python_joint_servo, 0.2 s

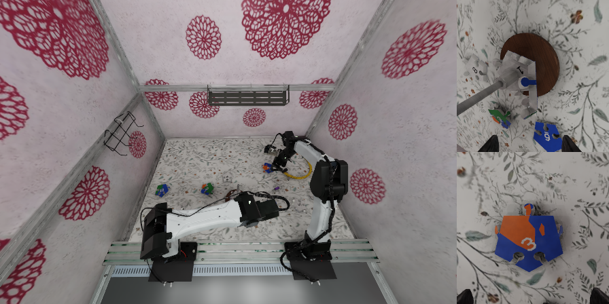R joints 3 122 101 -61 -14 -57, 443 -235 78, 13 24 -96, 88 -48 0, 93. L joints -76 98 85 -71 -26 9, 151 3 160, 45 4 -89, -89 -9 -46, 51. Camera -56 59 799, 64 0 -77, 0 -100 0
right.servo_j([0.054, 2.134, 1.769, -1.057, -0.244, -0.987])
right.gripper.move(0.093)
left.servo_j([-1.324, 1.718, 1.476, -1.247, -0.451, 0.162])
left.gripper.move(0.051)

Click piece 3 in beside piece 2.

right.servo_j([0.064, 2.143, 1.727, -1.000, -0.244, -0.980])
right.gripper.move(0.094)
left.gripper.move(0.052)
